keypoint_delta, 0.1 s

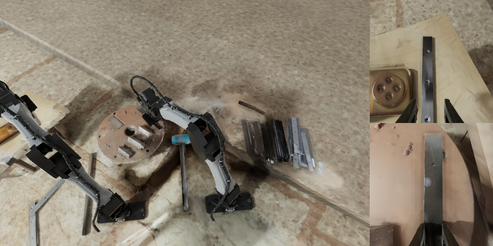R -185 842 581, -34 87 37, 72 -1 69, 21. L -695 678 524, -48 72 50, 72 0 69, 32. Camera 940, -2 84 55, 100 2 0

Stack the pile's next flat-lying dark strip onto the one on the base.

R500504500517502513488502484 L500500500497500497503500503
